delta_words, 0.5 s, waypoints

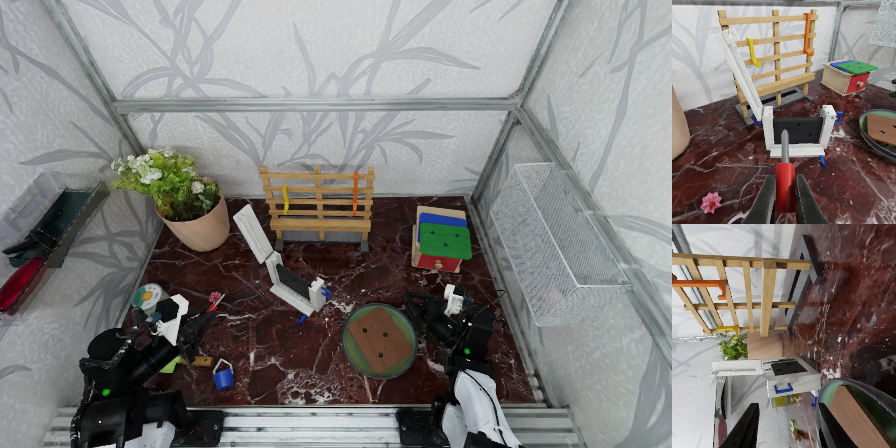R 176 763 370, -60 23 76, 17 97 -16, 37. L -287 668 297, 57 21 80, 82 0 -58, 12. Camera 898, -1 78 63, 100 1 0

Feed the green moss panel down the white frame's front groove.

R right 36 up 13 away 40 tipaway 1 cw 30 tipright 1 open 1 L close 12
